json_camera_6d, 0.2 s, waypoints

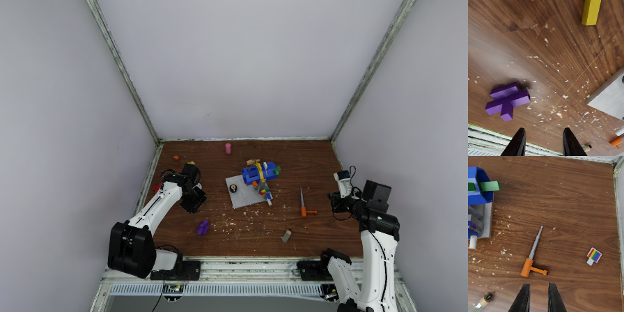R 391 156 743, -8 -11 99, 99 -12 7, 19. L -150 229 845, 25 57 78, 63 -71 32, 37. Camera 910, -2 -64 -77
{"right": {"position": [0.391, 0.156, 0.743], "rotation": [-0.107, -0.987, -0.119, 0.991, -0.116, 0.071], "gripper": 0.019}, "left": {"position": [-0.150, 0.229, 0.845], "rotation": [-0.738, -0.408, 0.537, 0.626, -0.711, 0.320], "gripper": 0.037}}

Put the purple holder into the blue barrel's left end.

{"right": {"position": [0.385, 0.150, 0.739], "rotation": [-0.121, -0.982, -0.147, 0.986, -0.136, 0.093], "gripper": 0.018}, "left": {"position": [-0.164, 0.251, 0.817], "rotation": [-0.837, -0.216, 0.503, 0.486, -0.716, 0.501], "gripper": 0.036}}
